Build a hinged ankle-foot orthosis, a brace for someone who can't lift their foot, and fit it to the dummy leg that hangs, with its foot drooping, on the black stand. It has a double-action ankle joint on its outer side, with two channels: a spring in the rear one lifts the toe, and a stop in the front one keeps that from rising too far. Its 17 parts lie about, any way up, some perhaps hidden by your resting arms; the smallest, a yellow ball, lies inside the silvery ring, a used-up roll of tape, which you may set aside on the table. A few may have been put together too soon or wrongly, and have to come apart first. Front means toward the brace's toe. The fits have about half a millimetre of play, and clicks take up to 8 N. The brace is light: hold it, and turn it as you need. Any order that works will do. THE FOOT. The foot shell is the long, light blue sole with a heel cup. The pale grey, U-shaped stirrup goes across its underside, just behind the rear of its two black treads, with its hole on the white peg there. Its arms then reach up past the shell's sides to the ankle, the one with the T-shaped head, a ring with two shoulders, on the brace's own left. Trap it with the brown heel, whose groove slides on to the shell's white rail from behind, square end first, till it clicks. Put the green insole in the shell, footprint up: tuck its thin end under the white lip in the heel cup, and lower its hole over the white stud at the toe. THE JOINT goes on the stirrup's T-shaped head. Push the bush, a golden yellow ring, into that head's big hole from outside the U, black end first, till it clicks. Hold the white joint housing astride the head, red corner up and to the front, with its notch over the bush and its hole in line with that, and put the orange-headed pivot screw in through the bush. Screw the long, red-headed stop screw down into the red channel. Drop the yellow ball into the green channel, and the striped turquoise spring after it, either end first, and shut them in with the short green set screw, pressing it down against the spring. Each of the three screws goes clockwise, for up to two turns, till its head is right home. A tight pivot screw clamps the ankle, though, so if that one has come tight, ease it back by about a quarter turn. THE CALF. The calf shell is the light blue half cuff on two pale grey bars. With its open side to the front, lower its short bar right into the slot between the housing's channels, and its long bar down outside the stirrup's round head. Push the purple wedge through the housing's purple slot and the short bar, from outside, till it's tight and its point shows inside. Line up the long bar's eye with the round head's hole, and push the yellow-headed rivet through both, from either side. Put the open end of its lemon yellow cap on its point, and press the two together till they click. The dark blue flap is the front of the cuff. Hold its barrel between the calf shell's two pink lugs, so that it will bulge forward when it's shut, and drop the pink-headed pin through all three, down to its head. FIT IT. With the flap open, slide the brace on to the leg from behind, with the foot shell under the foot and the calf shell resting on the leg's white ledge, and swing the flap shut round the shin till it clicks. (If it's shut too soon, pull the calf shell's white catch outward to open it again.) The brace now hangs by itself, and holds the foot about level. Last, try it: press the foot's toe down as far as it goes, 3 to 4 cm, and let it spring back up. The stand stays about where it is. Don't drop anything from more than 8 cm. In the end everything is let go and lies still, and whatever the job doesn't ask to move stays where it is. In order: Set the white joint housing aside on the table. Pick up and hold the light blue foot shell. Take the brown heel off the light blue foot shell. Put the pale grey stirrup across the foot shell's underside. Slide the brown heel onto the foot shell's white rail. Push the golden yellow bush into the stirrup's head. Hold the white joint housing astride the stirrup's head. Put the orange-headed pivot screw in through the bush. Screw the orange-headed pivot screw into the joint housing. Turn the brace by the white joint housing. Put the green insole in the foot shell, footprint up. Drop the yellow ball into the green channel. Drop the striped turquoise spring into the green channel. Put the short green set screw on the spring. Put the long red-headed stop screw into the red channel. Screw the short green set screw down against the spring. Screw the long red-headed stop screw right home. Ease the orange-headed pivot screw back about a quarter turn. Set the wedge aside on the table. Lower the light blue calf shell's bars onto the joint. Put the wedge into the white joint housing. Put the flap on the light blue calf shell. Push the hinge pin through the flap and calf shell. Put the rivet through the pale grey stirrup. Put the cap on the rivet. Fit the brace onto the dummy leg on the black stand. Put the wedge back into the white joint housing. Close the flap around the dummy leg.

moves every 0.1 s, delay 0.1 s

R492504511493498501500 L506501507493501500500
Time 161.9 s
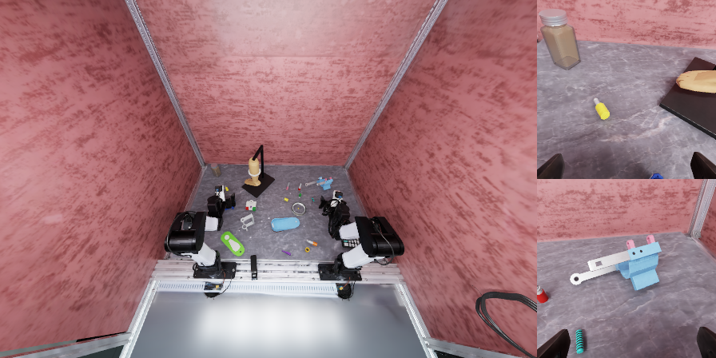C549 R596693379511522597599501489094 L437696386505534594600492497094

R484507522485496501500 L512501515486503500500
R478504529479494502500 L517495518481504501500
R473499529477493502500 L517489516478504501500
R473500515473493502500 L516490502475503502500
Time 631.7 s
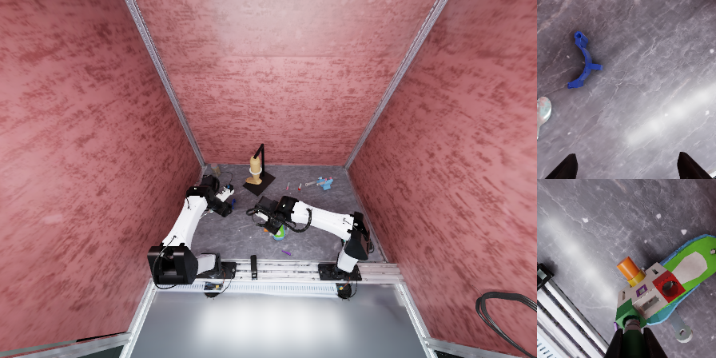C549 R505685327482598513556499583015 L445680350519594527585498447074

R499497502
R498498502
R497497502
R497497501
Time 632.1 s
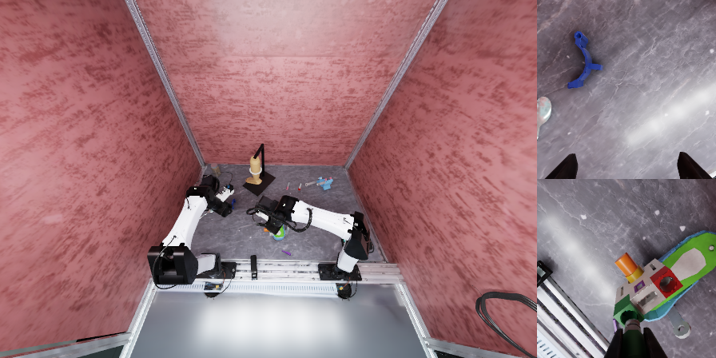C549 R505685327483598513556499583015 L445680350519594527585498447074

R497498501
R498499501
R498499501
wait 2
R499502500
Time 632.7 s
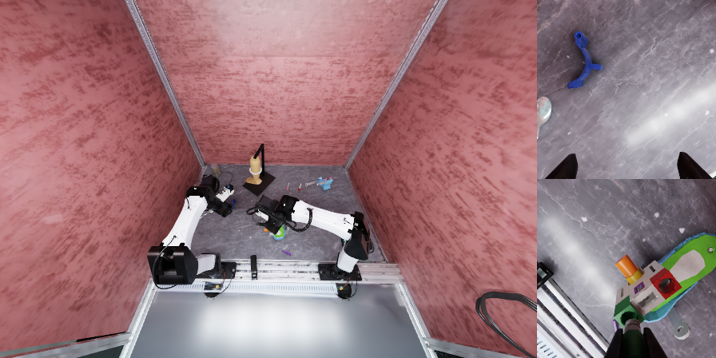C549 R505684327482598513556499583015 L445680350519594527585498447074

R499505499
R500506499
R502509498
R504513497
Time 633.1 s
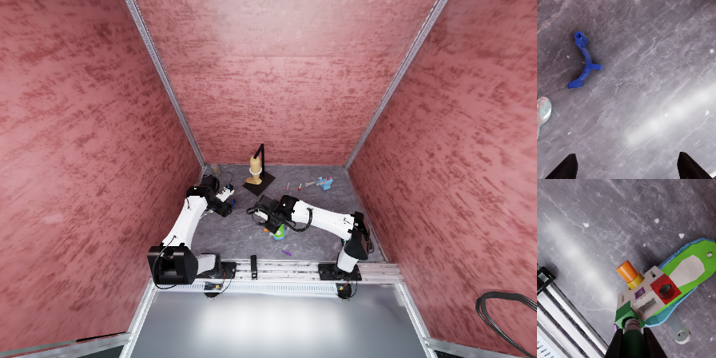C549 R503684328480597514556500583015 L445680350519594527585498447074

R505513497
R505510497
R505510497498499497490
R505510497498499497490
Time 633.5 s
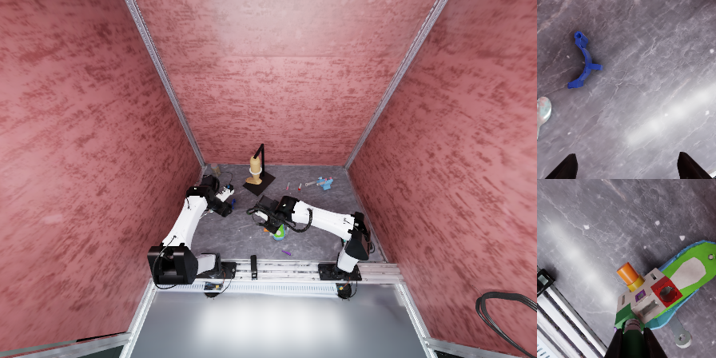C549 R503685328479597514556500583015 L445680350519594527585498447074

R505510497498500497490
R505510497498500497490
R505510497498500497490
R500500500500500500490
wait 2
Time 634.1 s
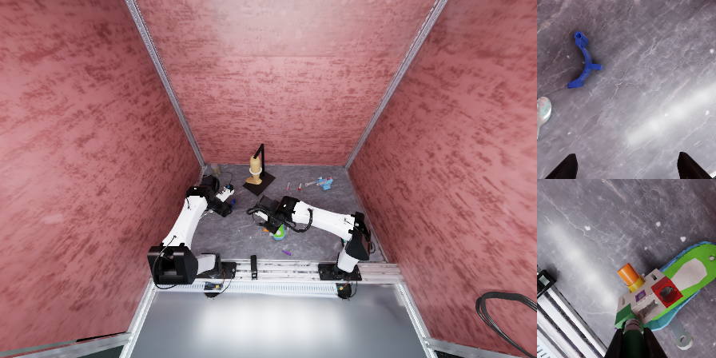C549 R503685328478597514556500583015 L445680350519594527585498447074

hold
R501499500499500498490
R503498499498500496490
R503498500498500496490
R500498500
hold
R498498500
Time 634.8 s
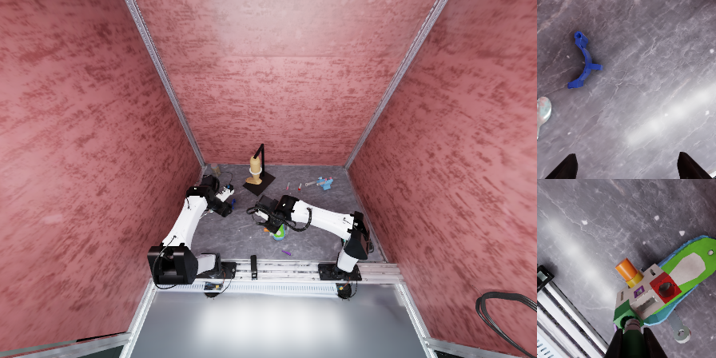C549 R505685328482597513557500582015 L445680350519594527585498447074

R497498501
R497498501
R497498501
R498499500
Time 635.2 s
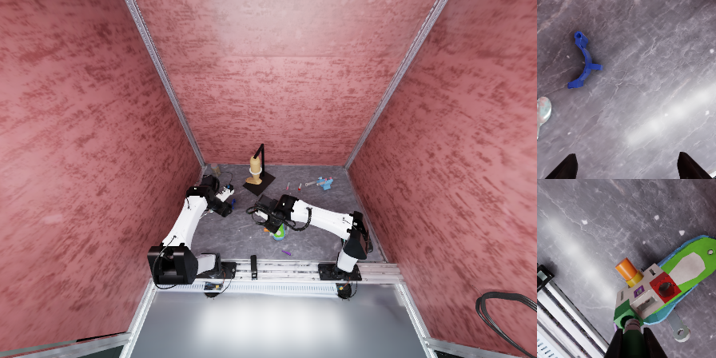C549 R504684328482597513557500582015 L445680350519594527585498447074

hold
R500503499
R500506499
R500506499
R500509499
R500512499
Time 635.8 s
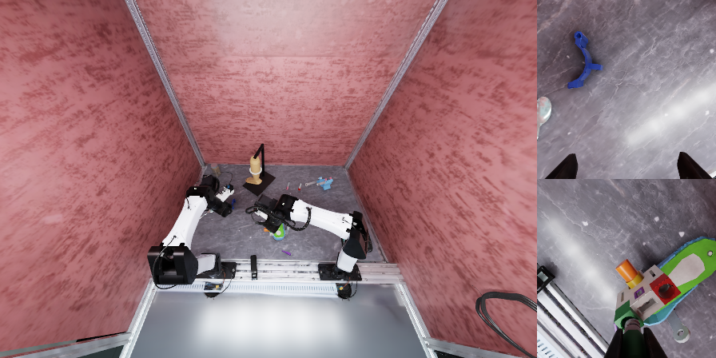C549 R504684328482597513557500582015 L445680350519594527585498447074

R501512499
R501510499
R502510498
R500500500500500500490
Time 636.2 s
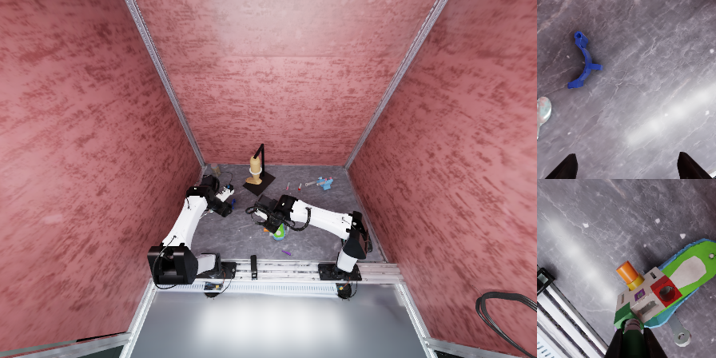C549 R503685328481597513556500583015 L445680350519594527585498447074

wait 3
R503499500
R506497500
R506497500
R506498499
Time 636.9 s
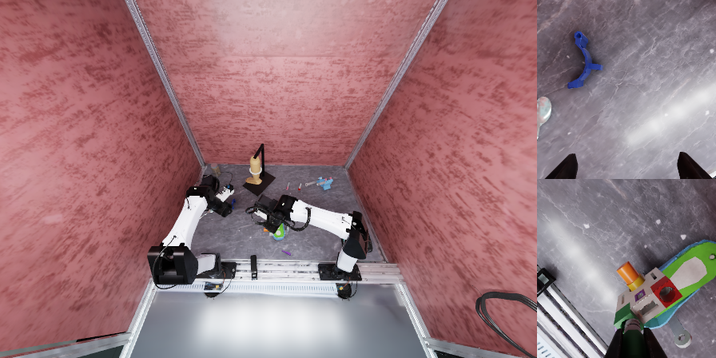C549 R503685328481597513556500583015 L445680350519594527585498447074

R505498499
R505498499
R505498499
R505498499
R505498500
R504498499
R503498499
R502498499
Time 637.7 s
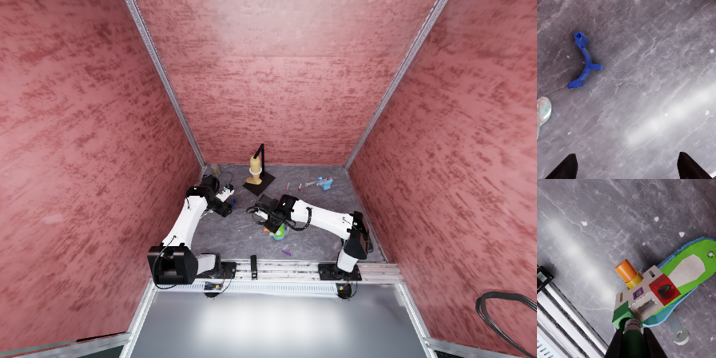C549 R504685328481597513556500583015 L445680350519594527585498447074

R501498500
R500498500
R499498501
R499498501
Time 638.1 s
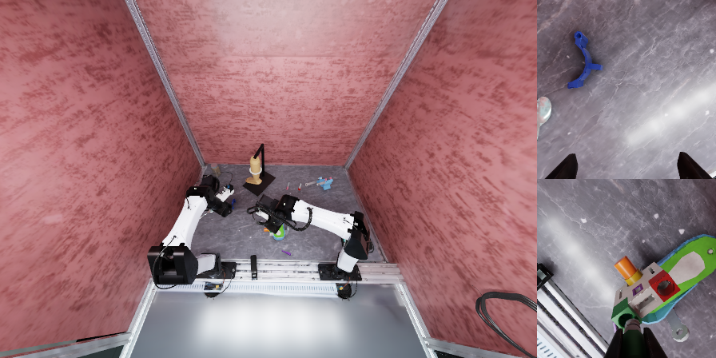C549 R505684328481597513556500583015 L445680350519594527585498447074

R499499501
R499499501
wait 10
R499502500
R499505500
R500506500
R500508499
R500510499
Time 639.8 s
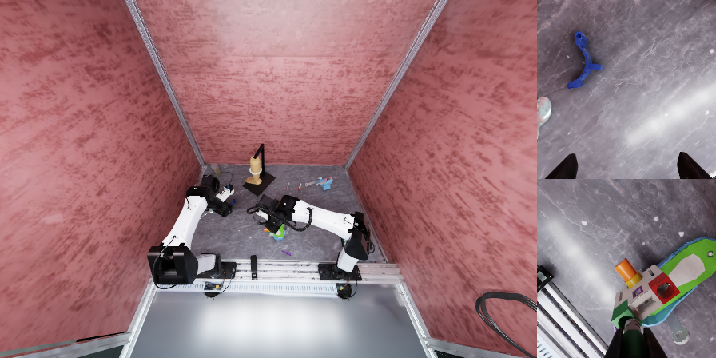C549 R505685328480597513556500583015 L445680350519594527585498447074

R500510499
R501510499
R501510499499500497490
R501510499499500497490
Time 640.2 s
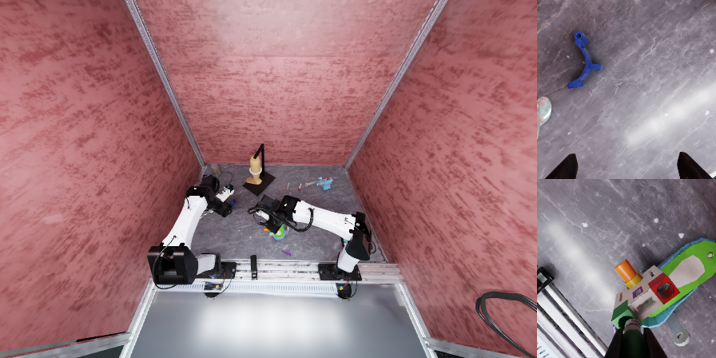C549 R504685328479597514556500583015 L445680350519594527585498447074

R501510499499500497490
R501510499499500497490
R501510499499500497490
R501510499499500497490
R500500500500500500490
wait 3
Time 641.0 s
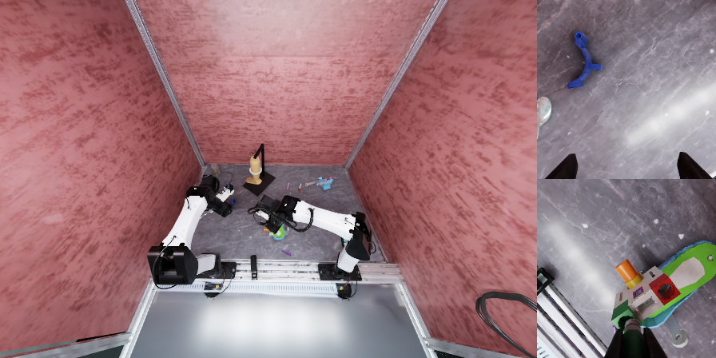C549 R504685328479597514556500583015 L445680350519594527585498447074

R499499497499500499490
R498498494499499497490
R498498493499499497490
R498498495499500497490
R498498495
R498498496
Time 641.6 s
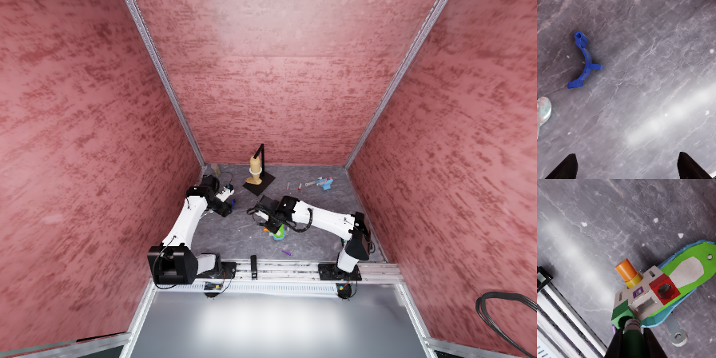C549 R504685328481597514556499583015 L445680350519594527585498447074

R498498495
R498498495
R498497495
R499498496
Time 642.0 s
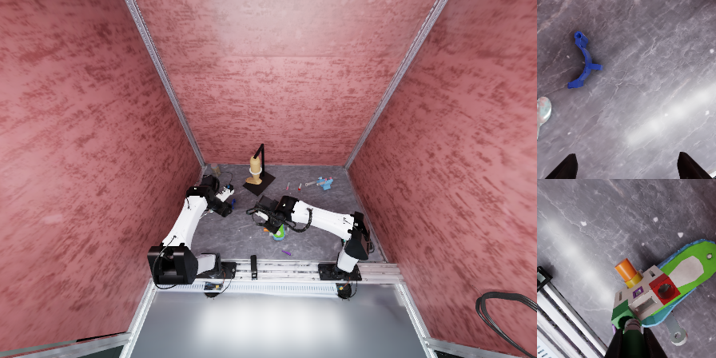C549 R504685328482597514556499583015 L445680350519594527585498447074

R499498497
R499497498
R498496499
R498496500
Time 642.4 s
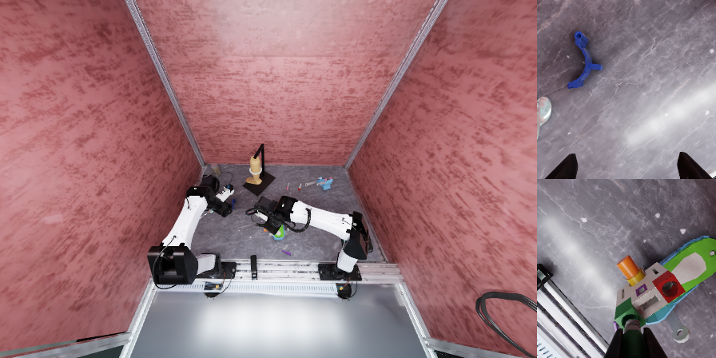C549 R504685327483598513556498583015 L445680350519594527585498447074

R498496500
R498498501
R499498501
hold
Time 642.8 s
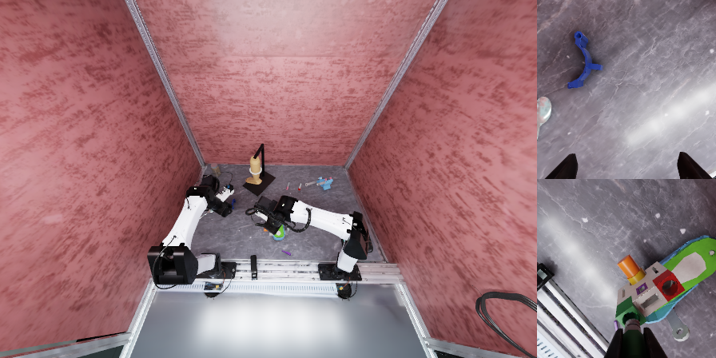C549 R504684327483598513556499583015 L445680350519594527585498447074

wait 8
R499502500
R499505500
R500506500
R502509499
R504512498
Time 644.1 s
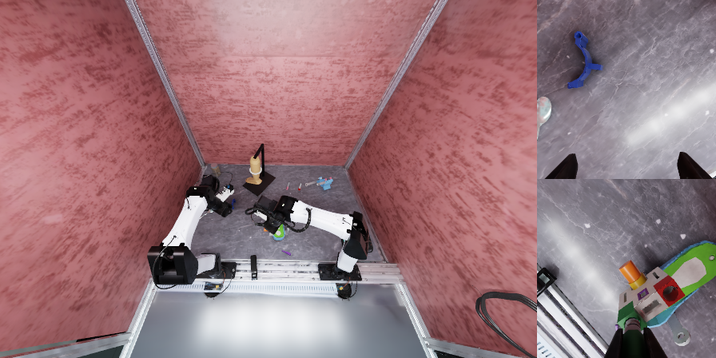C549 R503684328480597514556499583015 L445680350519594527585498447074

R505512498
R506511497
R507511497499500497490
R507511497499500497490
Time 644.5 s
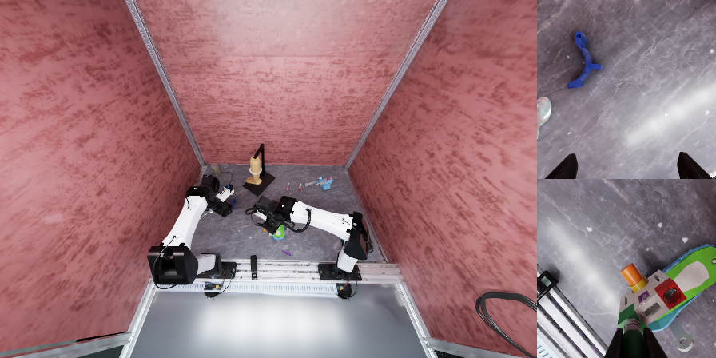C549 R502685328479597514556500583015 L445680350519594527585498447074

R508510497499500497490
R508510497499500496490
R500500500500500500490
R500500500
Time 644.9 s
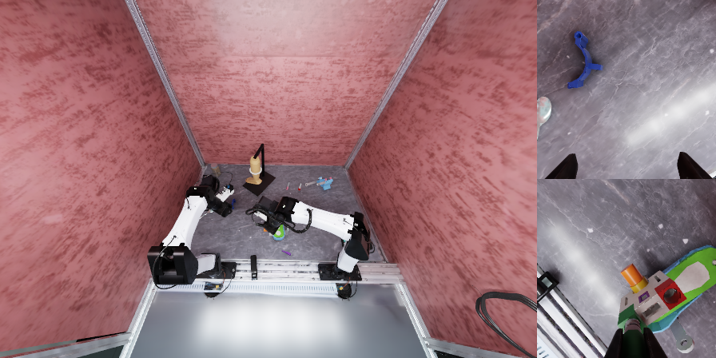C549 R502685328478596515556500583015 L445680350519594527585498447074

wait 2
R503499501499500499490
R506498501499501497490
R508498501498501496490
R509498499498500496490
R509498499499500497490
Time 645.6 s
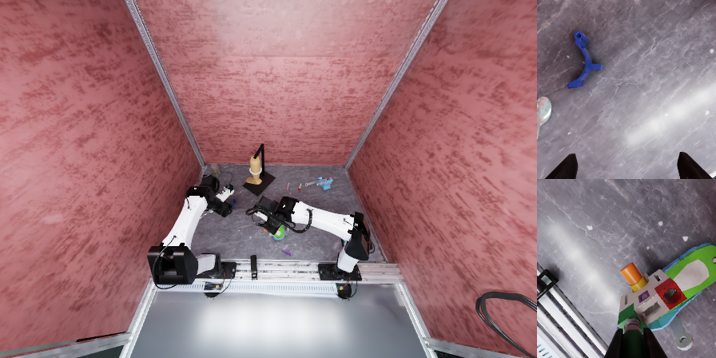C549 R503685327479597514556500583015 L445680350519594527585498447074

R508498500
R508498500499500497490
R508498500499500497490
R508498500499500497490
R508498500
R508498500
R507498500
R502496501
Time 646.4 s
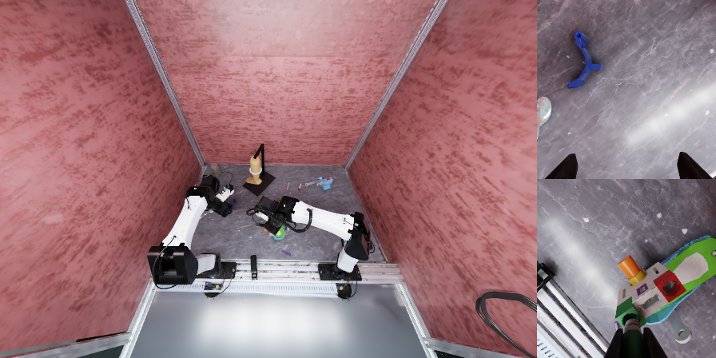C549 R505685327482597513556500583015 L445680350519594527585498447074

R501496501
R500496501
R498497502
R498497502
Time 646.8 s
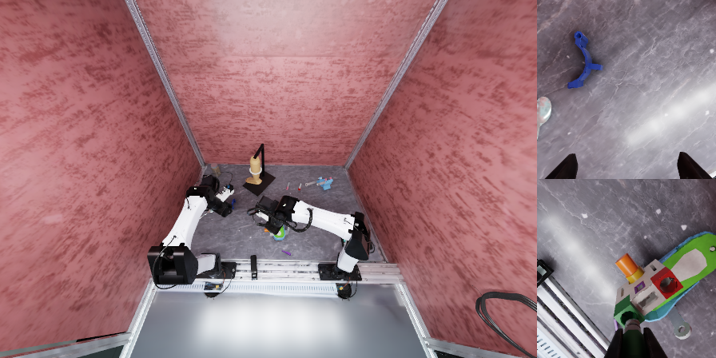C549 R506685327483598512556500583015 L445680350519594527585498447074

R496498502
R495498502
R495498502
R495498502
R495498502
R495498501
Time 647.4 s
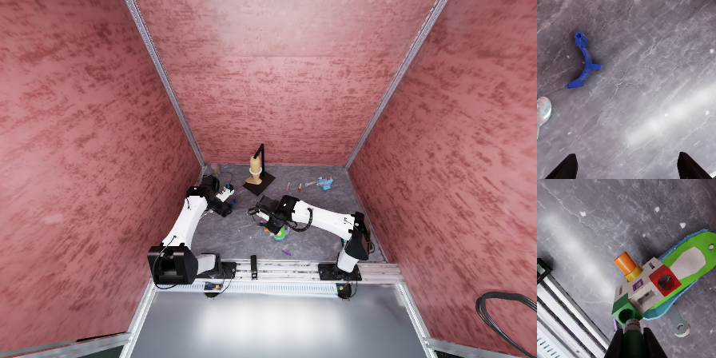C549 R506685327483598512556499583015 L445680350519594527585498447074

R497498501
R498499500
hold
hold
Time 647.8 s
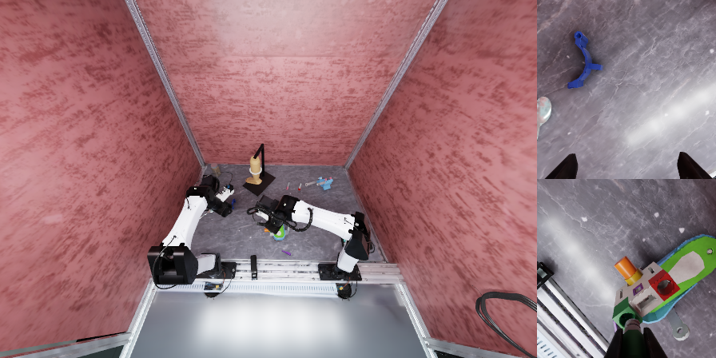C549 R505684327482597513556500583015 L445680350519594527585498447074

hold
R501503500
R501506499
R501506499
R502510499
R504513498
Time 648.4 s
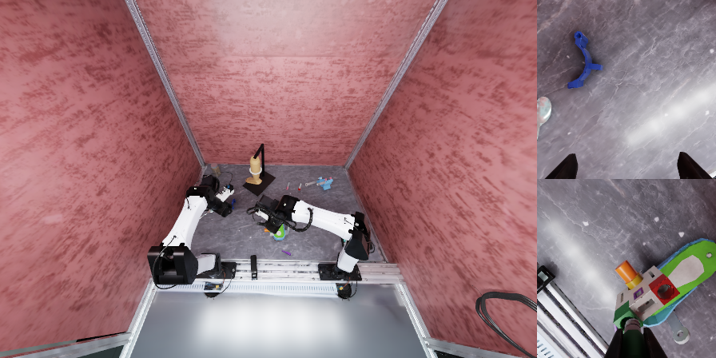C549 R504684328480597514556500583015 L445680350519594527585498447074

R505513497
R505511497
R506510497
R506510497498500497490
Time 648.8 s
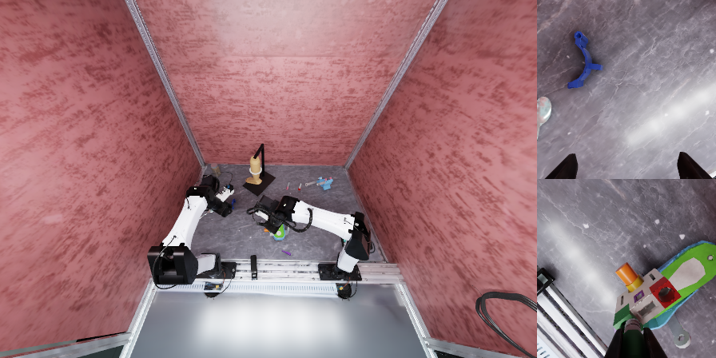C549 R504685328479597514556500583015 L445680350519594527585498447074

R506510497498500497490
R506510497498500497490
R506510497498500497490
R500500500500500500490
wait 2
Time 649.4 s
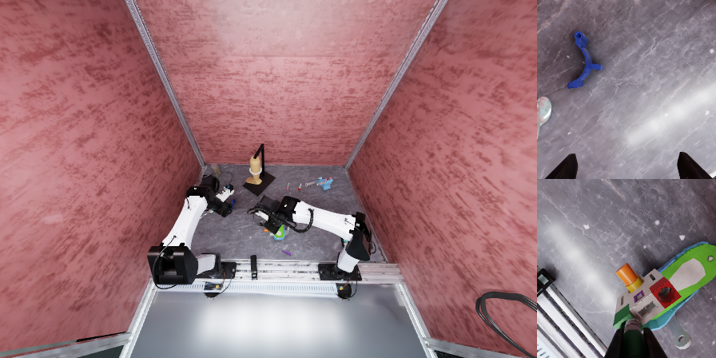C549 R504685328479597515556500583015 L445680350519594527585498447074

hold
R500499501499500498490
R499498502498500496490
R499498502498500496490
R498498501
R500498500
R500498500
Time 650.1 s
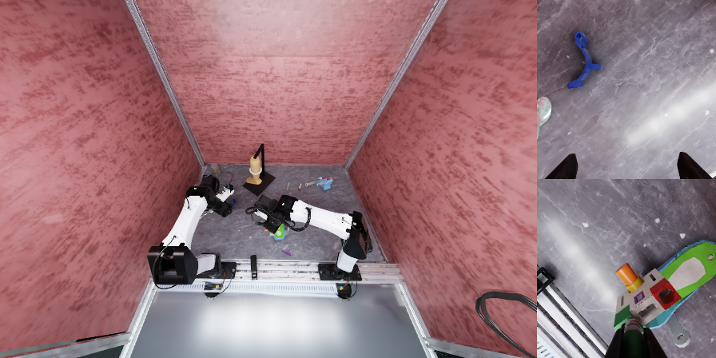C549 R504685328481597513556500583015 L445680350519594527585498447074

R499498501
R499498501
R499498501
R499499501
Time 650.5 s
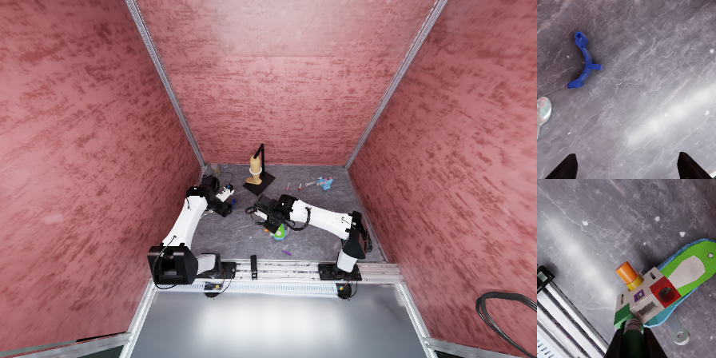C549 R504684328482598513556500583015 L445680350519594527585498447074

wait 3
R499502501
R499506500
R499506500
R499509500
R500512500
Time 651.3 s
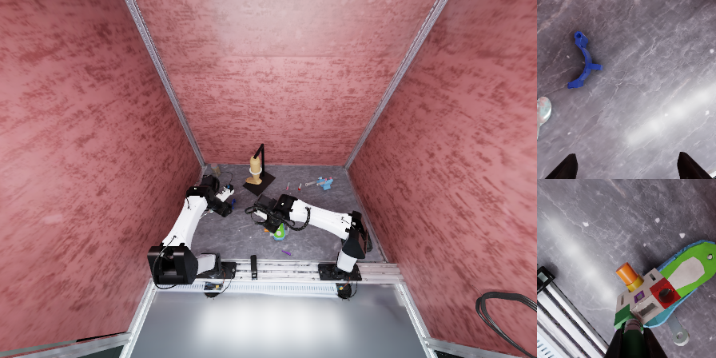C549 R503684328482597513556500583015 L445680350519594527585498447074

R501512499
R502511499
R503510499
R503510499
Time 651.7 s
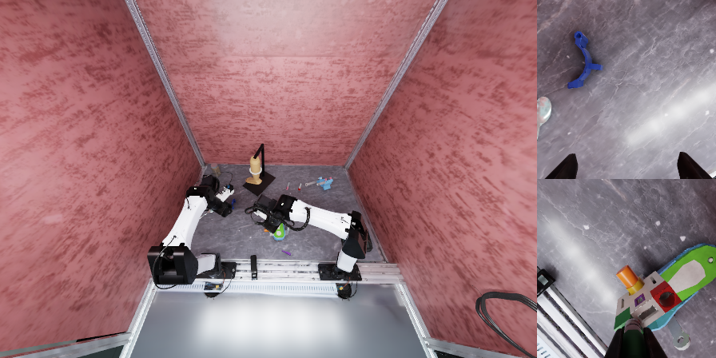C549 R503685329481597513556500583015 L445680350519594527585498447074

R503510498
R503510498
R500500500500500500490
R500500500
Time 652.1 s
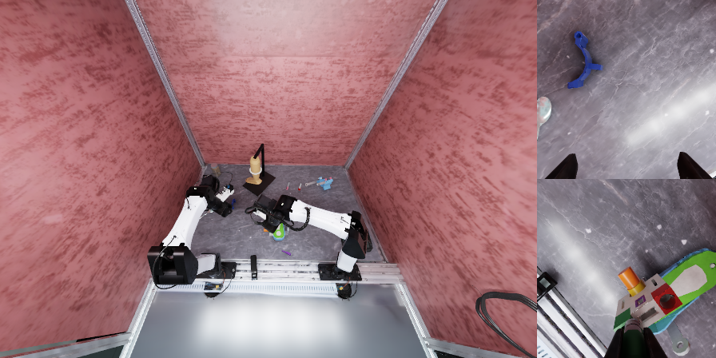C549 R502685329479597514556500583015 L445680350519594527585498447074

hold
hold
R502497498
R504495497
R505492495500499499490
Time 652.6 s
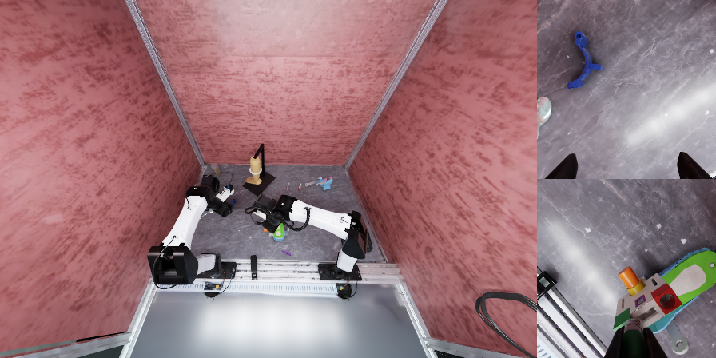C549 R502685329480597514556500583015 L445680350519594527585498447074

R506490494499499499490
R506490494
R504491495
R501491496
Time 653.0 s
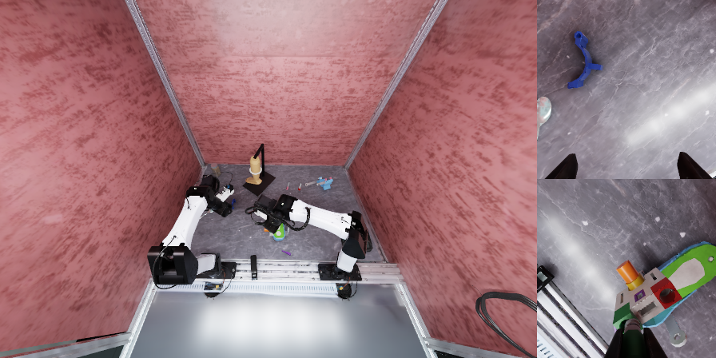C549 R504685328483598512556499583015 L445680350519594527585498447074

R500490497
R500490497
R500490497
R499491498
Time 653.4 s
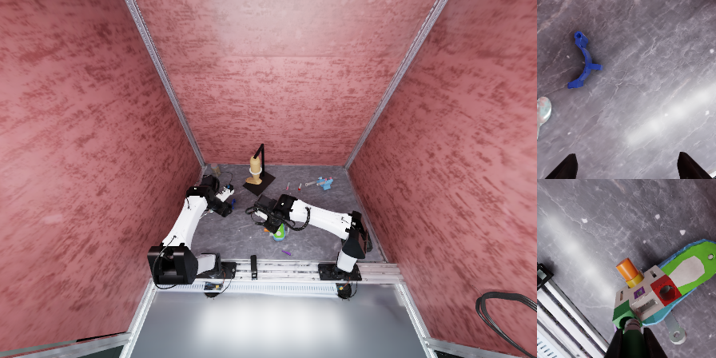C549 R504684328483598512556499583015 L445680350519594527585498447074

R499492498
R500493499
R500495499
R500497500
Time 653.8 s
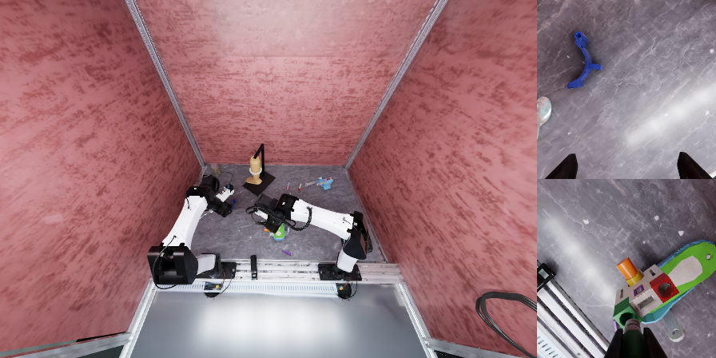C549 R504682328481597513556499583015 L445680350519594527585498447074

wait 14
R499504499
R499507497
R499509497
R500512497
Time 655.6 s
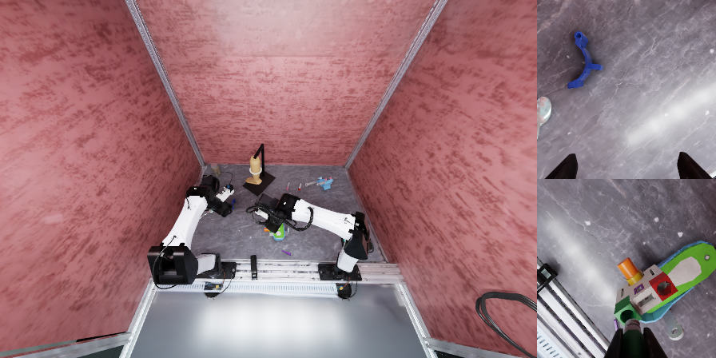C549 R504682328480597513556500583015 L445680350519594527585498447074

R500514497
R500515498
R500514498
R501515497
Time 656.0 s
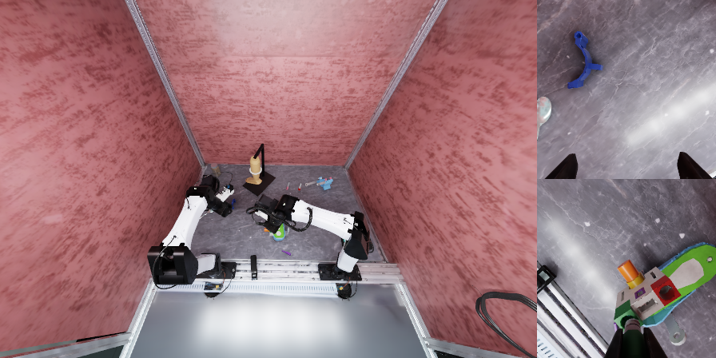C549 R504684328480597513556500583015 L445680350519594527585498447074

R502513497
R502510497
R503510496
R504510496
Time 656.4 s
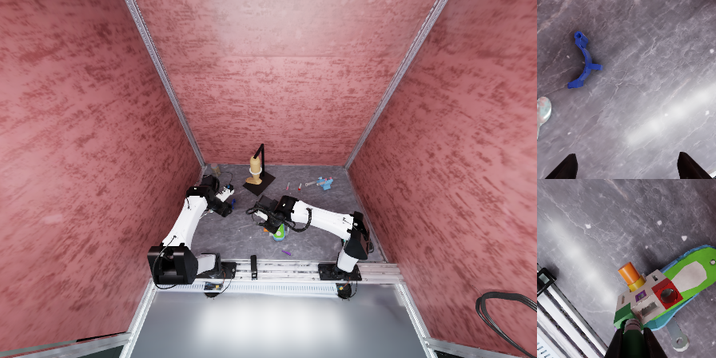C549 R503685328479597513555500583015 L445680350519594527585498447074

R504510496
R500500500500500500490
R500500500500500500490
hold
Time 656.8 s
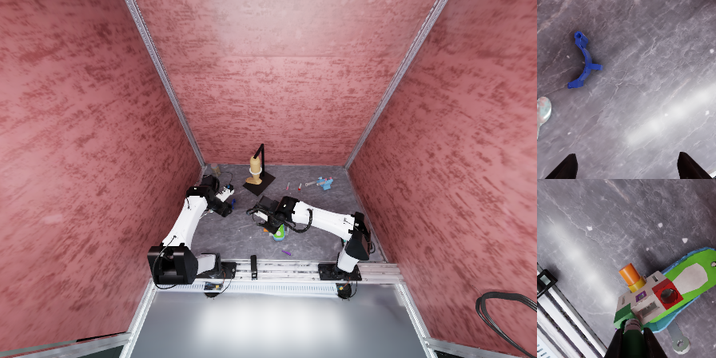C549 R503685328478597514555500583015 L445680350519594527585498447074

hold
R502498499499500498490
R504496498499500497490
R505495497498500496490
R505495497498500497490
R503495498
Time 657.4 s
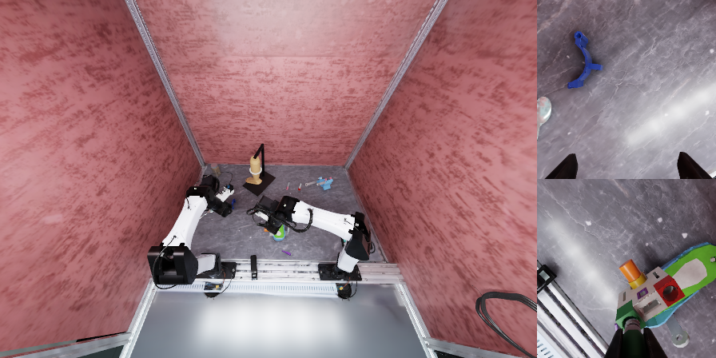C549 R504684327480597513555500583015 L445680350519594527585498447074

R501497499
R500497500
R499497500
R499497500
